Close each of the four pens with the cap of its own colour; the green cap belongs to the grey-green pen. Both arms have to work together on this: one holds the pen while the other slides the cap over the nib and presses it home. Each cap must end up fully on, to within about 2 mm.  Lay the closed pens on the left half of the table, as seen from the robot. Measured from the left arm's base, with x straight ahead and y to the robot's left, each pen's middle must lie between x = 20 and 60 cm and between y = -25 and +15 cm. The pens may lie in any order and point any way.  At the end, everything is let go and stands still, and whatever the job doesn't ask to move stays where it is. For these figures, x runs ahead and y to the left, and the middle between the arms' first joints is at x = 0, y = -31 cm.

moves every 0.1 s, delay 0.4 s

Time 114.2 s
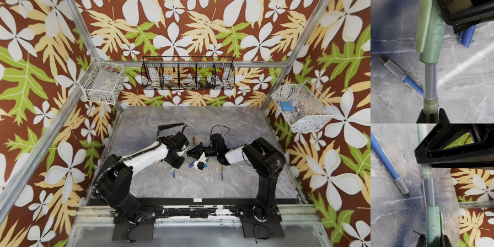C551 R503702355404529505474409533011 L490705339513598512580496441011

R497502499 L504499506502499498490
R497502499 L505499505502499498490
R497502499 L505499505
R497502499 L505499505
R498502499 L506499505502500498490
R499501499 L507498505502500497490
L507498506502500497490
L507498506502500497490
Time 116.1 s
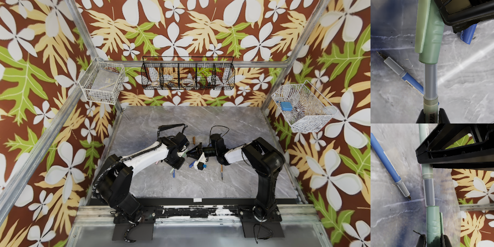C551 R502703354404529504474409533011 L490705339512599512581497441011

R512500512499505500490 L495499498
R510500510499504500490 L493500496497499502490
R510500510499504499490 L491501493496499503490
R511501511499505499490 L490502491496499503490
R512501512499505499490 L490502491495499504490
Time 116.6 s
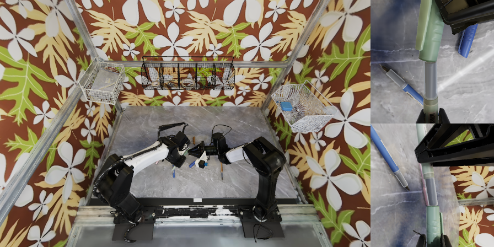C551 R505702358404528507476409533011 L493705343516597517581497441011

R511501511499505499490 L490502491496500504490
R510502510499505499490 L491503490496500504490
R508502509499504498490 L491503490496500504490
R506502507499504498490 L492503490496500504490
R506502507500504499490 L493502492497500503490
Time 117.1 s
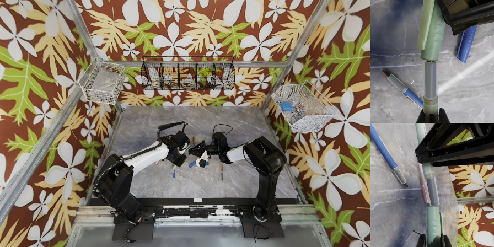C551 R506702358404527507476409533011 L493704343518597517581496441011

R506500508501504499490 L495502494
R506500509501504499490 L497501496
R506500509501504499490 L497501497
R506500509501504499490 L498501497
R506500509501504499490 L498501498
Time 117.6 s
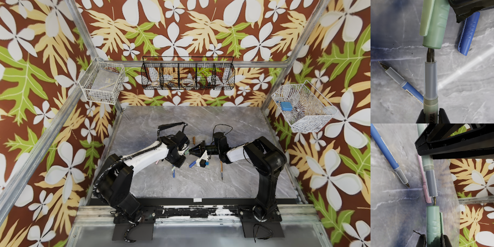C551 R506703358404528507476409534011 L492705341515598514581496441011

R506500508501504499490 L499501498
R505500507501504499490 L499501499
R503500505501503499490 L499501499
R502500503
L499501499
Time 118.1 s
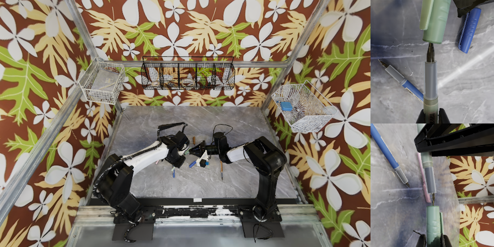C551 R507703359404528507476409534011 L491705341515598513581496442011

L499501499
L499502498
L499502498
hold
hold
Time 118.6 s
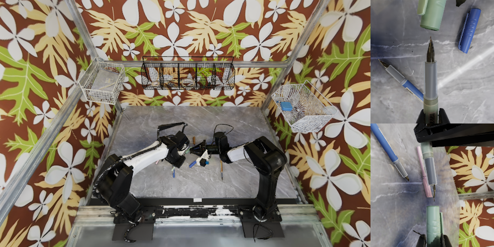C551 R508703360405529510476409534011 L491705341515598514581496442011

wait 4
R500498499
R500497499
R500497498
R499498498
R499499498
R499499498
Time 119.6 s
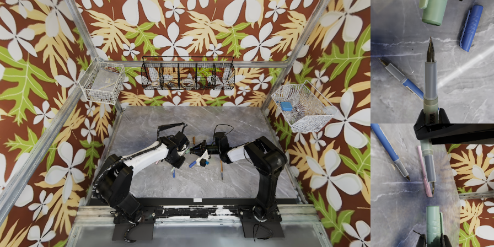C551 R508703360405529510476409534011 L491705341514598513581496442011

R499500498
R499500498
R498500499
R498500499
hold
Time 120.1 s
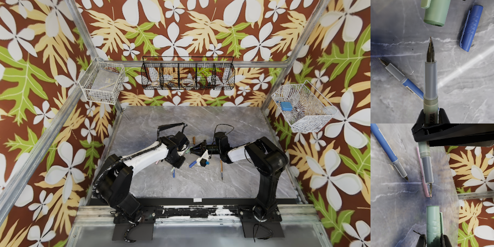C551 R508702360405529510476409534011 L491705341514598513581496442011

hold
R497501499
R495502497
R494502496499499500490
R493501494
R493501494499498501490
R493501493499497500490
R494501494 L499499501
R495501495 L498500502
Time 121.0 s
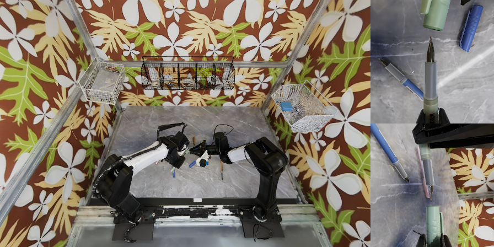C551 R507702359405529510476409534011 L491705341514598513581496442011

R496501496 L497500503500499500490
R496501496 L495500504500498500490
R496502497 L494500505
R496502497500498501490 L494500506500497500490
R496502496 L494499505
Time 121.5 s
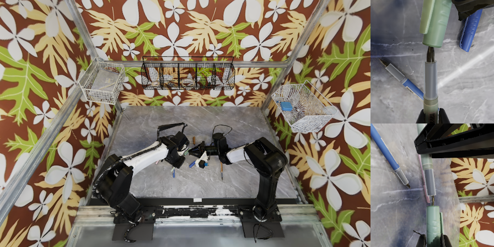C551 R506702357405529508475409534011 L491705341514598514581496442011

R495502495 L494499505500497500490
R494503493499497501490 L495499505
R493503491499496501490 L496500504
R493504490499496501490 L498500502500499501490
R492504489498495501490 L500500501
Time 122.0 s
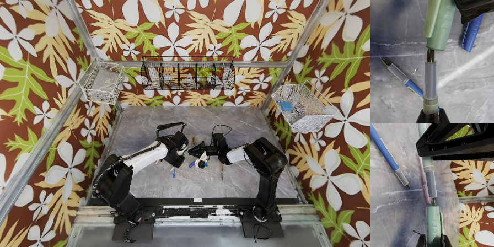C551 R505702357405529509475409533011 L490705341515598513581496442011

R493503490498495501490 L502500500500500501490
R495503491498496501490 L504500498500501501490
R495503491498496501490 L505500498500502500490
R496503492498496501490 L506500497
R497502493498497501490 L507500496500502500490
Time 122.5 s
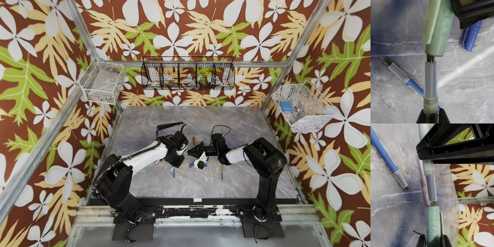C551 R504702356405530509475409532011 L490705341515598513582496442011

R497502494498497501490 L507500496500503500490
R497502494498497501490 L508500495
R497502494499497501490 L508500496
R497502494499497501490 L506499497
R497502495 L504499500
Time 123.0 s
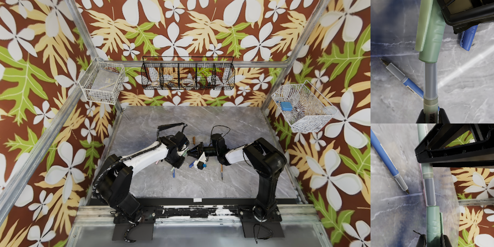C551 R503702356405530507474409532011 L491705340513598514580497441011

R497501496 L503499503500499498490
R498501497 L502499505
R499501498 L504499505501499497490
R499501498 L505499505501499497490
L505498505501499497490
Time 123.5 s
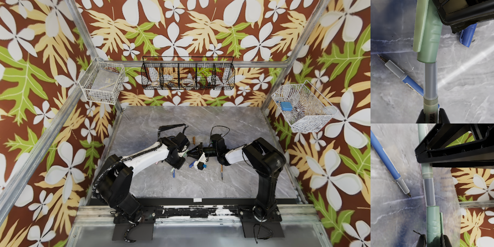C551 R503703354404529505474409533011 L490705339512598513580498440011

L505498505501499497490
L506498505501499497490
L506498506501499497490
L505498505501500497490
L505498505501500497490
